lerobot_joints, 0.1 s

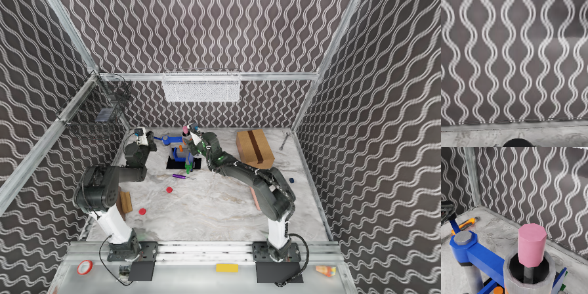R joints 41 110 79 20 -1 0, 445 81 255, 73 66 -19, 67 -75 -1, 54. L joints 1 106 46 61 4 -1, 512 305 202, 100 -4 0, -4 -100 0, 20. Camera -105 -61 883, 62 0 -79, 0 -100 1
{"right_j1.pos": 40.8, "right_j2.pos": 109.7, "right_j3.pos": 78.8, "right_j4.pos": 20.1, "right_j5.pos": -1.2, "right_j6.pos": 0.0, "right_grip.pos": 58, "left_j1.pos": 1.2, "left_j2.pos": 106.4, "left_j3.pos": 46.4, "left_j4.pos": 60.7, "left_j5.pos": 4.1, "left_j6.pos": -0.6, "left_grip.pos": 21}

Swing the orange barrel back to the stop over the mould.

{"right_j1.pos": 40.8, "right_j2.pos": 106.7, "right_j3.pos": 78.5, "right_j4.pos": 17.9, "right_j5.pos": 0.0, "right_j6.pos": 0.2, "right_grip.pos": 58, "left_j1.pos": 0.8, "left_j2.pos": 106.5, "left_j3.pos": 47.2, "left_j4.pos": 60.1, "left_j5.pos": 3.7, "left_j6.pos": -0.6, "left_grip.pos": 15}
